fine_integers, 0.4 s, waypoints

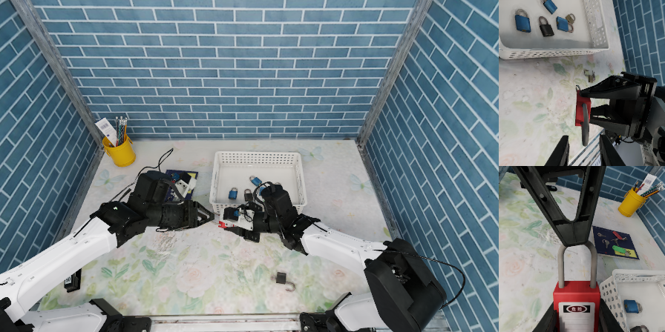R 254 -6 158, 26 85 -46, 94 -12 30, 38. L 241 53 207, 29 -73 -62, -22 -68 70, 30. Camera -130 -51 868, 64 -2 -77, -1 -100 1
25404,-646,15753,-16217,-17075,-12751,3796,24139,5299,20716,22733,-1079,4554,2988

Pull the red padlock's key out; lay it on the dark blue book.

25284,-704,15589,-20193,-11006,-10117,0,22348,5829,19432,21701,-1168,4148,3080
